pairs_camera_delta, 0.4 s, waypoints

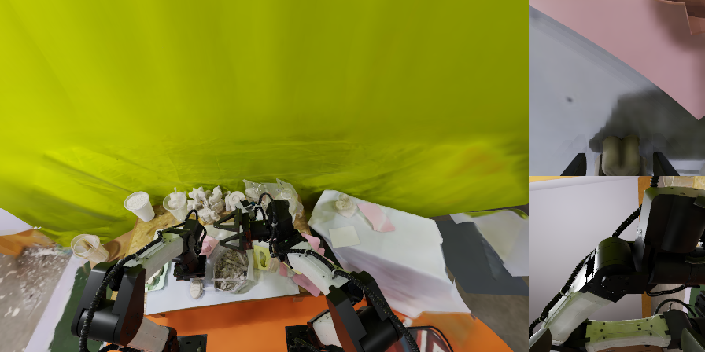R -127 170 648, -100 9 -2, 5 74 68, 91. L -246 365 799, 3 76 65, 99 -9 5, 48. Camera 862, -1 -65 -76

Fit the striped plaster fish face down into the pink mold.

R: position x=+0 y=+0 z=+0 rotation rx=+0.0 ry=-0.1 rz=+0.0 grip=+1 | L: position x=+0 y=-1 z=+4 rotation rx=+0.5 ry=-0.2 rz=+0.1 grip=+1
